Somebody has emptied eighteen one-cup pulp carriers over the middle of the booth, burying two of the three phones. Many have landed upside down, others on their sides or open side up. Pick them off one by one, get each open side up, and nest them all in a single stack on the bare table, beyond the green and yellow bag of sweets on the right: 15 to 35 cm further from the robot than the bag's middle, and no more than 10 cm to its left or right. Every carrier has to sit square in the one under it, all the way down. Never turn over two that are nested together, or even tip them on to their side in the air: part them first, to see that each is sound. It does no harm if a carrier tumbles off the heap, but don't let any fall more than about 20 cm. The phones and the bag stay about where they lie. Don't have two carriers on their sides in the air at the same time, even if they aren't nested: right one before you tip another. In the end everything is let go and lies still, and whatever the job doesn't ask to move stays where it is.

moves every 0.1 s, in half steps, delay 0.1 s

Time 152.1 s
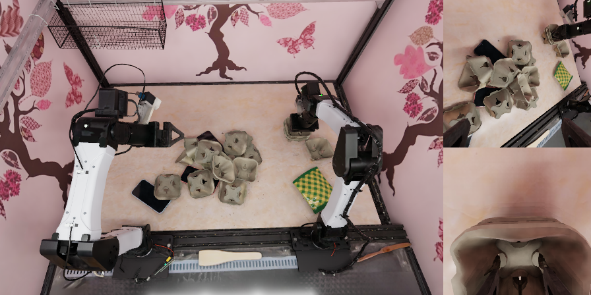C561 R579715391498597524600501504043 L463656346559571538581449472092

R500496504
R499496503
hold
hold
hold
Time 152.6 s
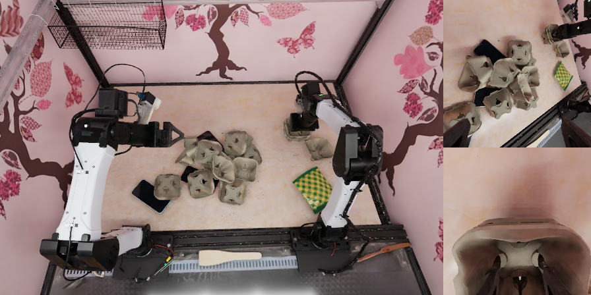C561 R579715392498597524600501504043 L463656346559571538581449472092

R500486500
R500470500
R506438495502498499500
R511414486500494500500
R526416460499488498500
R541422439499484498500
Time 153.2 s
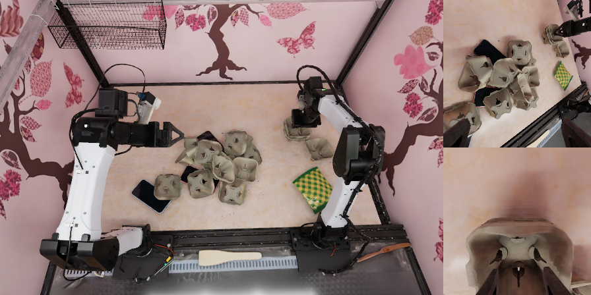C561 R580708392498597523600501505043 L463656346559571538581449472092

R540440433497484499500
R542468425497482499500
R541496418494480501500
R543508413493480499500
R541502425498482501500
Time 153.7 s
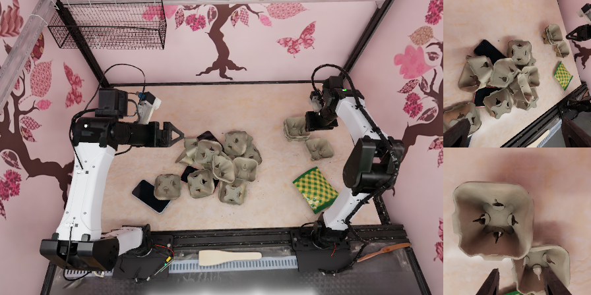C561 R590701381497598521599501512043 L463656346559571538581449472092

R532496439502484499500
R522496451503486501500
R516498461503488501500
R512500467503490501500
R510500470503492501500
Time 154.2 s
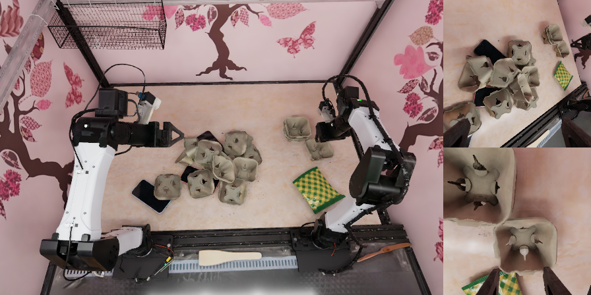C561 R598702371495598519598501517043 L463656346559571538581449472092

R507496474504494500495
R504496478505494502495
R504496478505496502494
R505496479505496502494
R505498479504496500494
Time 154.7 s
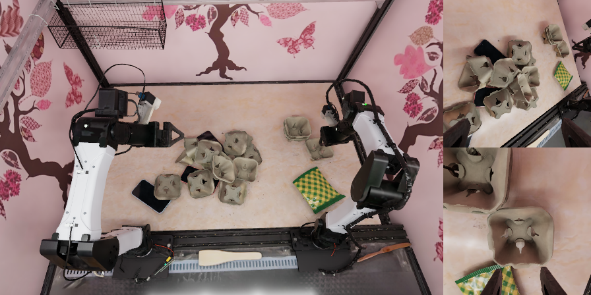C561 R600702368495598519598502519036 L463656346559571538581449472092

R501496484504496500494
R498496487
R495496489
R495496489
R495496489
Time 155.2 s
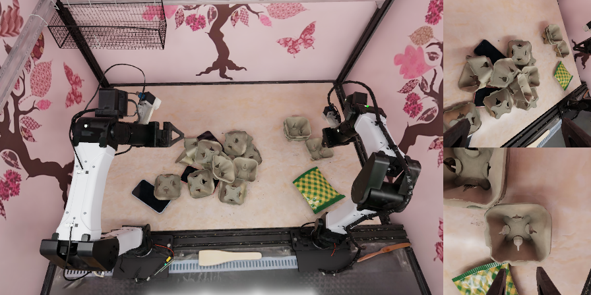C561 R601702366495598519598501520029 L463656346559571538581449472092

R495496491
R496496493
R498498496
hold
hold
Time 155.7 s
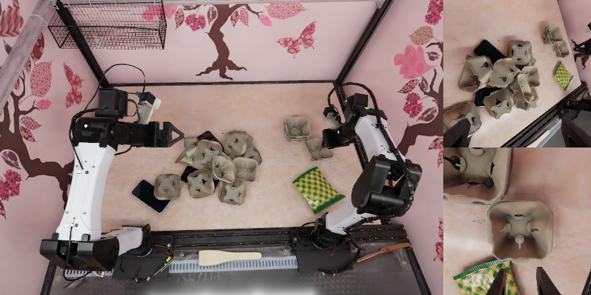C561 R600702365494598521598501521029 L463656346559571538581449472092

hold
hold
R499510503
R500522504
R498548510
R497566517498498501500
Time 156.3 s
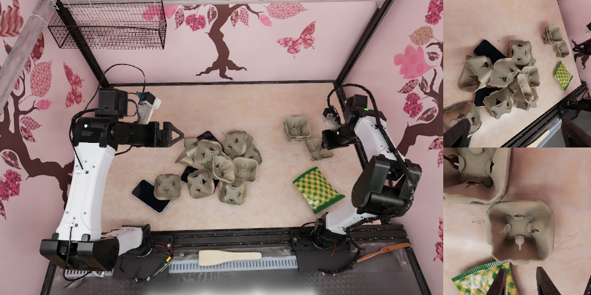C561 R600703365494598521598501521029 L463656346559571538581449472092

R498560519
R499560521
R499552521
R496550518
R497548515
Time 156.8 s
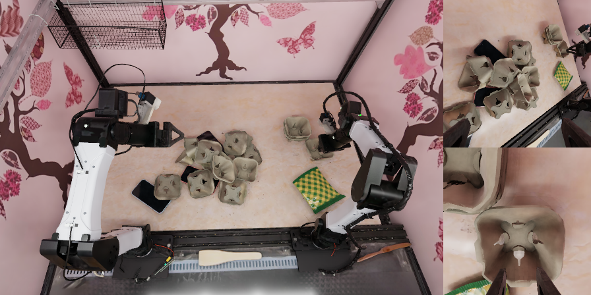C561 R601713367494598521598501521029 L463656346559571538581449472092

R496542513
R495538512
R494534510
R493534508
R492530506
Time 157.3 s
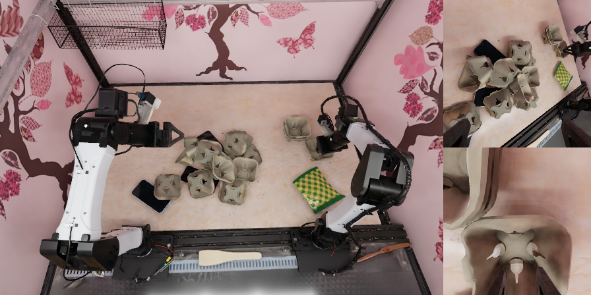C561 R601718369494597522598501521029 L463656346559571538581449472092

R491530505
R490530503
R492528502496500500515
R494524501494500501515
R493520499494500501509
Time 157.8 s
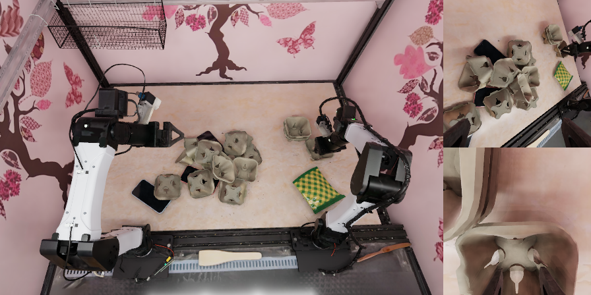C561 R601720369494597523598501521039 L463656346559571538581449472092

R493518499
R493518499
R493518499
R496514500
R498506501
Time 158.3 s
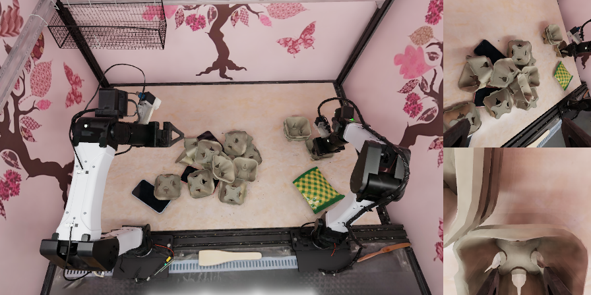C561 R600722369494598521598502522043 L463656346559571538581449472092

R501500502499500498525
R502498504501500497525
R502498504501500497513
R504498503501500497511
R504498503501500497511
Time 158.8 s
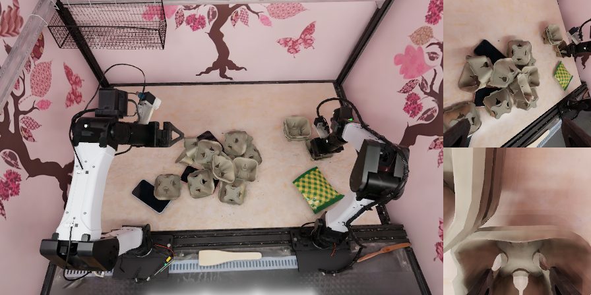C561 R600722369494598520598502522056 L463656346559571538581449472092

R504498503502500499511
R504498503502500499511
R503498501502500499511
R504498503502500499511
R503498501500500500511
R503498501500500500511
R501498502500500500511
R504488498500500500511
R505478497500500500511
R508450494500500500511
R510422488500500500511
R496392493502500499511
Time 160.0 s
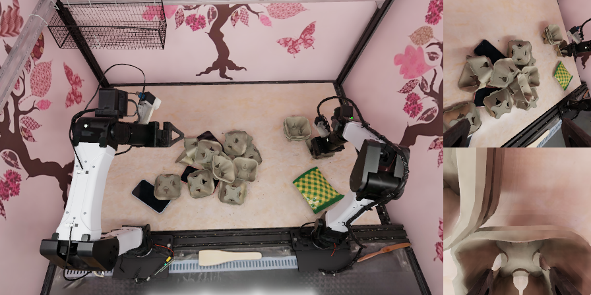C561 R600720370494598519598502522056 L463656346559571538581449472092

R481372498502502499511
R450374508498508501511
R425386511492514502511
R420426505488518504511
R435466500486522503511
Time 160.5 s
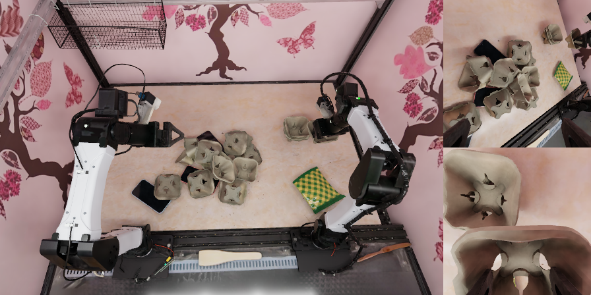C561 R593696376495596526598499521056 L463656346559571538581449472092

R456502493483524502511
R470512493483522502511
R473502500489518501511
R481494503496514500511
R483496502497512499511
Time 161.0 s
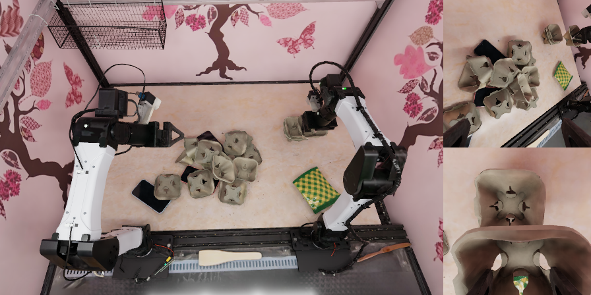C561 R584694378496598521599501511056 L463656346559571538581449472092

R485502501496512500511
R485506501496510500511
R484508504496510500511
R486508503497510499511
R488504504497508499511
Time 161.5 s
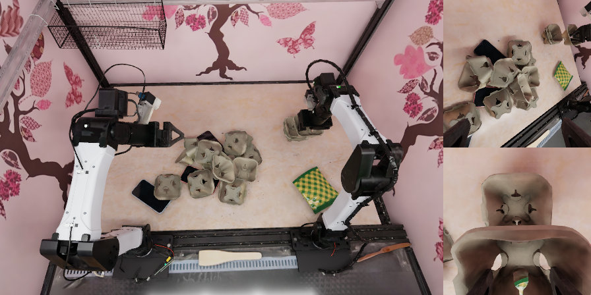C561 R581695379497598520600502506056 L463656346559571538581449472092

R495500503499506498511
R497498504499504498511
R500498500499502498511
R498498501499502498511
R497498499499502498511
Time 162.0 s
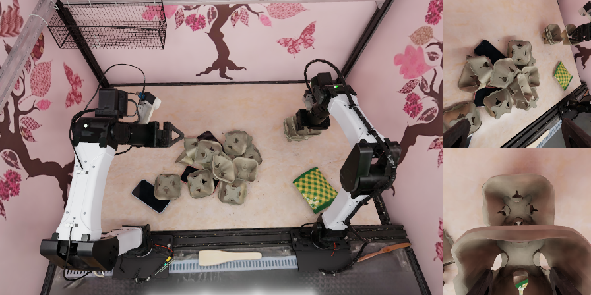C561 R580695380498598519600501504056 L463656346559571538581449472092

R497500499500500500511
R499500498498500501511
R501500497498500501511
R501500497498500501511
R501500497500500500511
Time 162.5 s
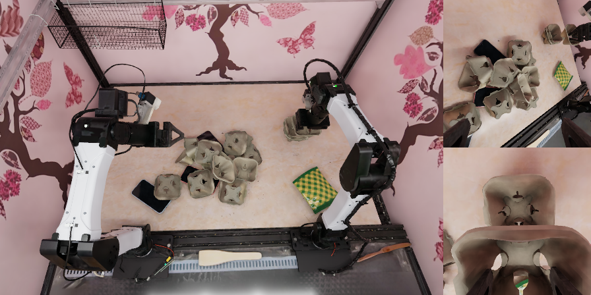C561 R580695380498598519600501503056 L463656346559571538581449472092

R502500499500500500511
R500500500500500500506
hold
hold
hold
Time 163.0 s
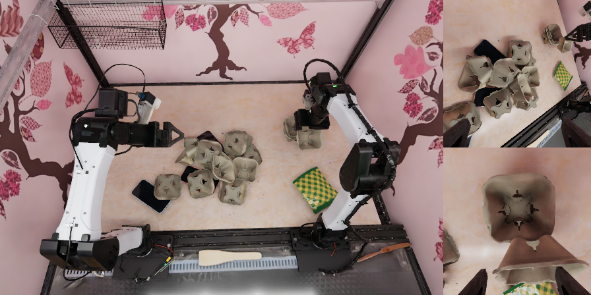C561 R580695380498598519600501503067 L463656346559571538581449472092

hold
hold
R500506513
R498510528
R496524554501498502500
R495536565501496502500
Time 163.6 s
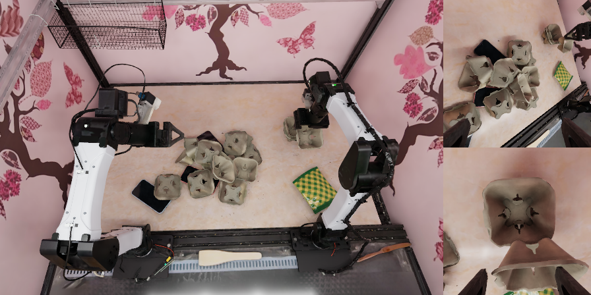C561 R580696382498598519600501503067 L463656346559571538581449472092

R496532558
R497536542
R498534530505496502500
R497534524505496502500
R497534517
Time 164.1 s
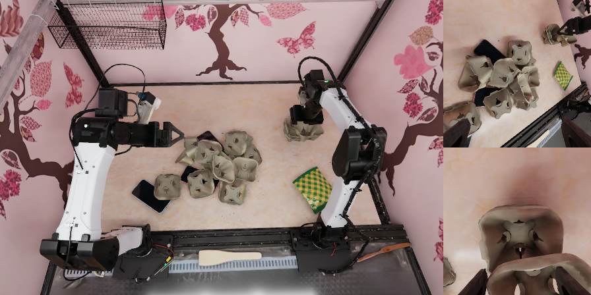C561 R579702390498598518600501504067 L463656346559571538581449472092

R497540508
R498540501
R499538498
R498538496
R499536498
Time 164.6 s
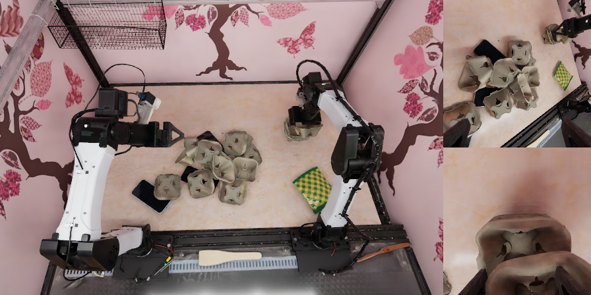C561 R579707392498598520600501504067 L463656346559571538581449472092

R499536498
R498536496
R497534495
R499534494
R499532494
